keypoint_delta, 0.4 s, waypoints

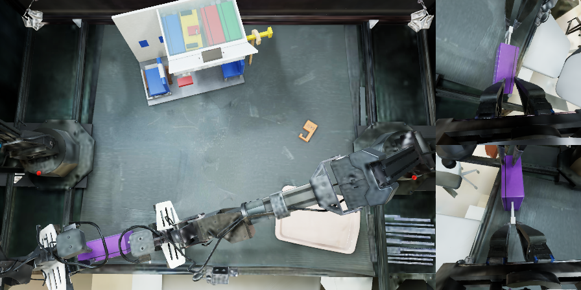R -186 810 -103, -70 69 -18, -24 1 97, 10. L -323 768 -143, 45 89 -7, 42 -28 -86, 20. Camera 867, -1 99 17, 100 1 0

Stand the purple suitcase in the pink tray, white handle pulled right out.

R518499504498502510503502490 L501514504497504505492502513
